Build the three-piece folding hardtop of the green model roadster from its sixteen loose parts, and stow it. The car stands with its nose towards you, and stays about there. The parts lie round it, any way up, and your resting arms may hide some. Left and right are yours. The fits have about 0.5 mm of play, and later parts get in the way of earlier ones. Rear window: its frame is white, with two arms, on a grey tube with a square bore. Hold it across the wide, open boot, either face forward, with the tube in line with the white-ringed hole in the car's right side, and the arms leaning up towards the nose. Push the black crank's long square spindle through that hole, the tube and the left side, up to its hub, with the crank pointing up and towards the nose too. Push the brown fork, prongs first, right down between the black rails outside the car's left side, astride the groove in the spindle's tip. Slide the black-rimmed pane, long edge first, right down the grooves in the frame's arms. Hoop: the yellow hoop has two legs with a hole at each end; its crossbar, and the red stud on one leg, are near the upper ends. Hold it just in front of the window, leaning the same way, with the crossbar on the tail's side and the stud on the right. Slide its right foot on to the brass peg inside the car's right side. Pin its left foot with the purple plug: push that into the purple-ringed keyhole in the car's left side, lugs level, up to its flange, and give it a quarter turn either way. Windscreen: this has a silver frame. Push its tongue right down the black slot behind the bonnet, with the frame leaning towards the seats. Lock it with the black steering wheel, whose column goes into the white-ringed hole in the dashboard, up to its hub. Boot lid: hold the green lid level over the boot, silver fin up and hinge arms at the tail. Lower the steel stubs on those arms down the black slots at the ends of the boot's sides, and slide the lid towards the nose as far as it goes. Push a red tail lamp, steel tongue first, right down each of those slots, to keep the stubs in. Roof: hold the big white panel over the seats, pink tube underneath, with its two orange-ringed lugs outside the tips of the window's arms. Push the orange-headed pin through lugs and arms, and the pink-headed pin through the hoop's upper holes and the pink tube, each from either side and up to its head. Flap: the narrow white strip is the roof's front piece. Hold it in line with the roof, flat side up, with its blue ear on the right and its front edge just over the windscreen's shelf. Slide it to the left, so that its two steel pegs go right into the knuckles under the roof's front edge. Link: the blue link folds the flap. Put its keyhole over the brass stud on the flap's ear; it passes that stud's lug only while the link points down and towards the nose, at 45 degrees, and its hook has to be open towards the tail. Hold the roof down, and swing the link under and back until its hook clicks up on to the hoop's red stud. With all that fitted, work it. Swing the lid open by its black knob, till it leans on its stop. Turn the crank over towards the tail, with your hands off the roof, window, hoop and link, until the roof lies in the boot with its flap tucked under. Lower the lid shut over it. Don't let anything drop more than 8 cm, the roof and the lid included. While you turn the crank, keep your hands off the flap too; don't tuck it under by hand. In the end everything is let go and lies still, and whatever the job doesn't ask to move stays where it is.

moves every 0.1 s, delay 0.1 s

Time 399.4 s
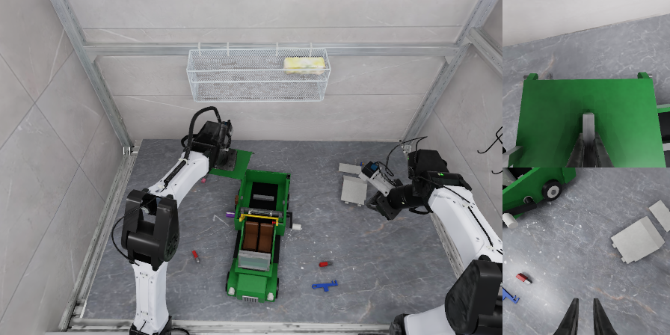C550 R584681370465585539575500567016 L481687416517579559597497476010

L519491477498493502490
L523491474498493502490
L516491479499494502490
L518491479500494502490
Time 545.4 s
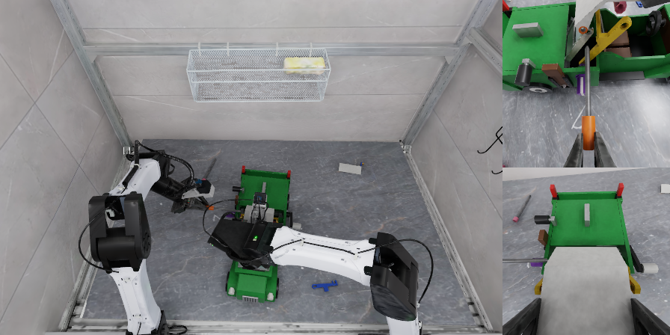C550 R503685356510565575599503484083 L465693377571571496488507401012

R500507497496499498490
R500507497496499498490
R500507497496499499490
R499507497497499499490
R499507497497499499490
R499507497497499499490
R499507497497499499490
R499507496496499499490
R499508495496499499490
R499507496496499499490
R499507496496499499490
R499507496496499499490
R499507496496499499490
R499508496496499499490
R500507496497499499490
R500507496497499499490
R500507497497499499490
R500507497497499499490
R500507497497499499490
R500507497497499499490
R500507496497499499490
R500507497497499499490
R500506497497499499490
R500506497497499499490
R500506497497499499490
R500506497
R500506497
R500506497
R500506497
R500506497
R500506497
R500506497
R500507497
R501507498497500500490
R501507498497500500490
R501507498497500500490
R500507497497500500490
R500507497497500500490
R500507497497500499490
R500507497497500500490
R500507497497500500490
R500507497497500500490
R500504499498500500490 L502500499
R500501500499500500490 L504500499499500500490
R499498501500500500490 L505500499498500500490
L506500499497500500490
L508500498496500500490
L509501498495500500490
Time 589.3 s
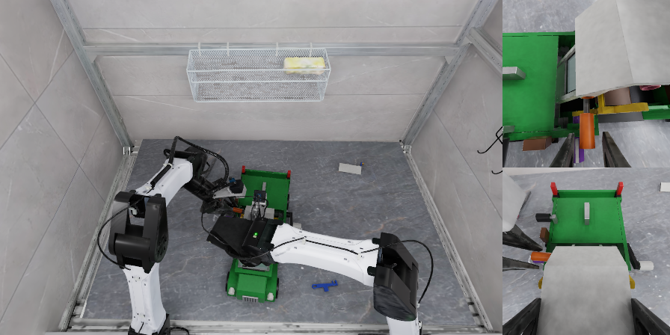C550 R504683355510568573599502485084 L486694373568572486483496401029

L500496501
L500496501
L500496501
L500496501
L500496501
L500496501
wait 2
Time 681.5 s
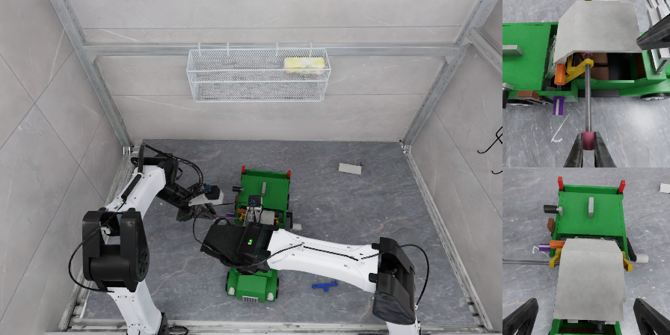C550 R502680349510569572599498488093 L472687366569572493489501401012

R504493492500503502500
R504494495500503502500
R505497497500503502500
R505499497500503502500
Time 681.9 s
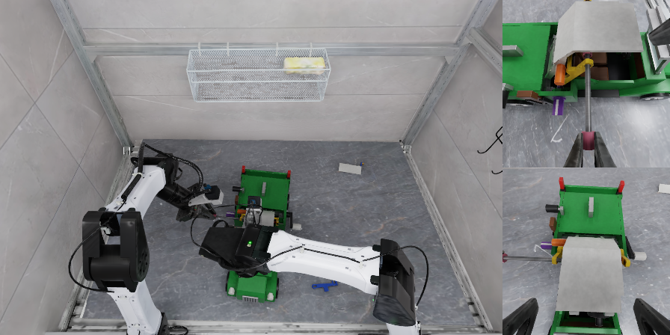C550 R501678347510569572599498488093 L472687366569572493488501401012

R504499497500503502500
R504499497500503502500
R504499497500503502500
R504499497500503502500
R504499497500503502500
R504499497500503502500
R504499497500503502500
R503499497500503503500
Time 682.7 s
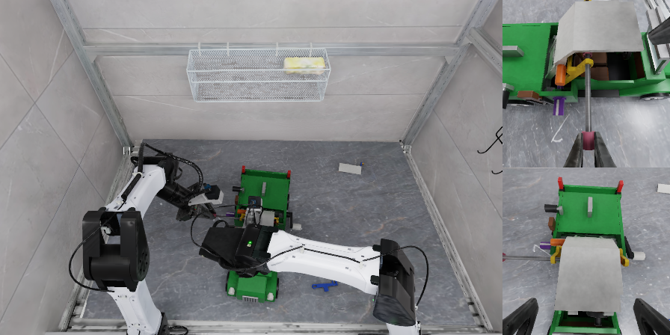C550 R502678347511569572599498487093 L472687366569572493488501401012

R503499498500502502500
R503499499
R503499499
R503498499
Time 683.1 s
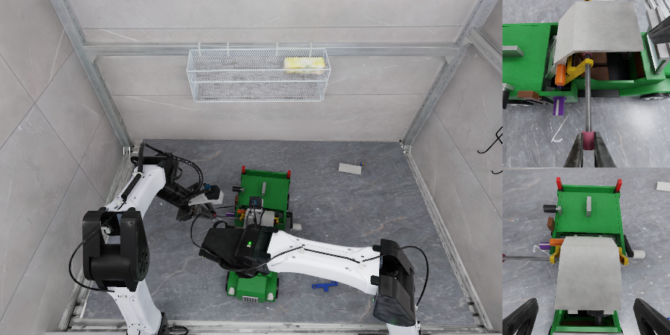C550 R502678347511569572599499486093 L472687366569572493488501401012

R503499499
R503498499
R503499499
R503499499
R503499499
R503499499
R503499499
R503499499
R502499499
R502499499
R502499499
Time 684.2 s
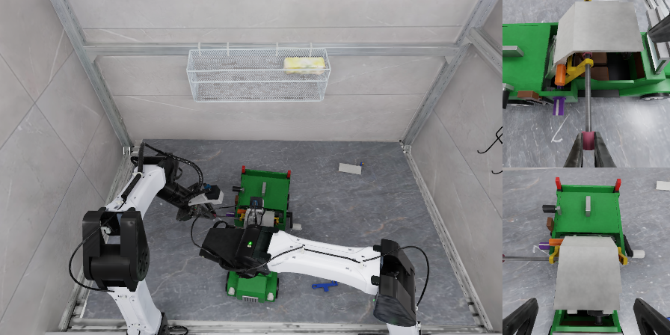C550 R502678347511569572599500486093 L472687366569572493488501401012

R501499499
hold
L503500500499500500490
L506500499498501501490
L507500499497501501490
L509500497
L510500496
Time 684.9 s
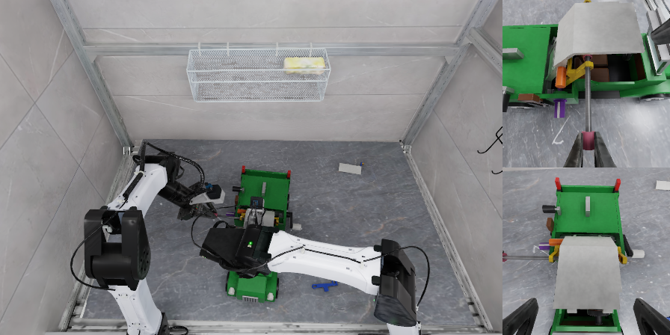C550 R502678347511569572599500485093 L473687366569572491486501401012

L510500496
L511499496498499500490
L511499497
L511499497499499499490
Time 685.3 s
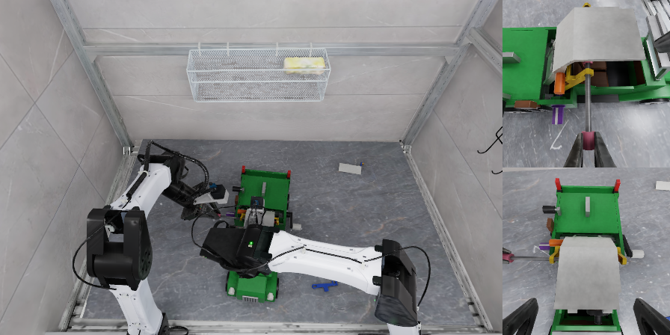C550 R502678347511569572599500485093 L475687365568572490486499401012

L512499496
L512499496
L511499496
L511498496
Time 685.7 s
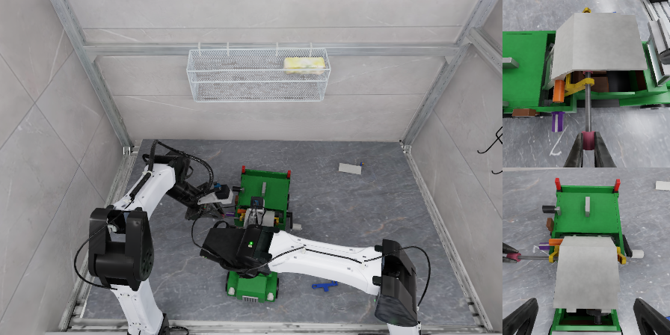C550 R502678347511569572599500485093 L478687365568573489486498401012

L511498496
L510498496
L510497496
L511497497
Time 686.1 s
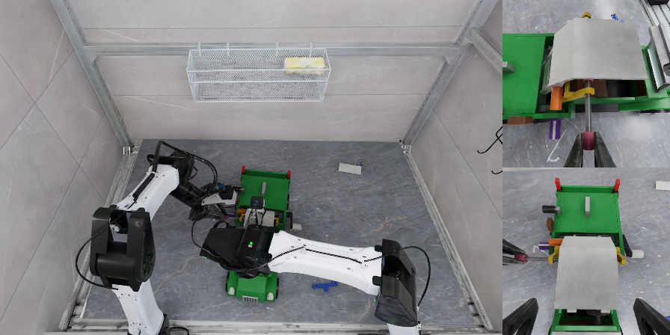C550 R502678347511569572599500485093 L480688365568572488486497401012

L510496497
L511496497
L511496497
L510496497
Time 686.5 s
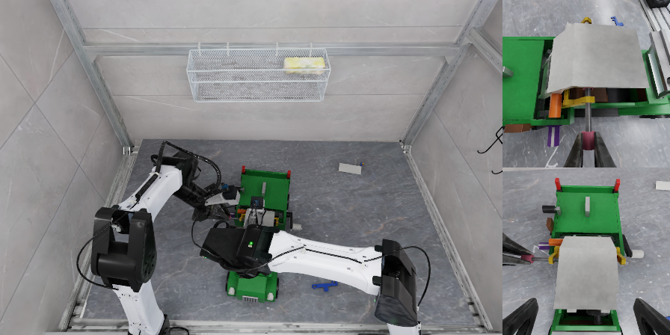C550 R502678347511569572599500485093 L483688364568572488486496401012

L510496497
L510496497
L509496497
L510496497503499499490
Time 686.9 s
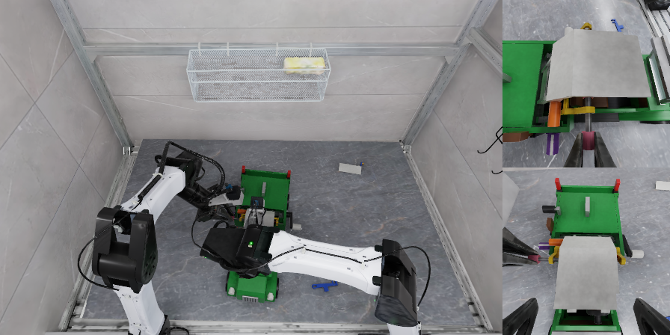C550 R502678347511569572599500485093 L485688364568572487486496401012

L510496497
L509496497
L510496497
L510496497
